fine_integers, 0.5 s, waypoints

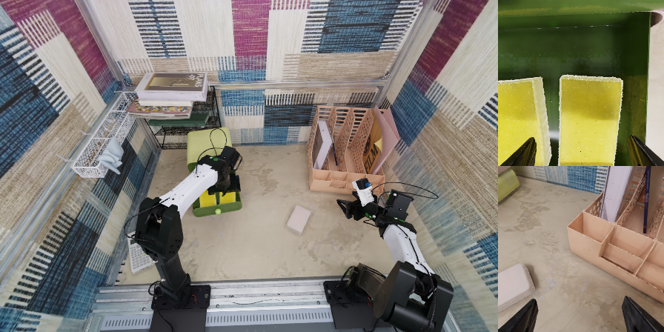R 298 -334 147, 79 38 -48, 42 -91 -1, 80. L 362 156 142, 30 3 -95, 13 -99 0, 82. Camera -128 55 880, 64 0 -77, -3 -100 -2
29817,-33388,14747,-24599,-5380,-14587,7973,36231,15559,14198,-30826,-1976,-4840,8172

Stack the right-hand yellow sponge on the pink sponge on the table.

29811,-33363,14719,-24603,-5384,-14577,8008,36397,15236,9404,-31393,-1270,-5318,7812
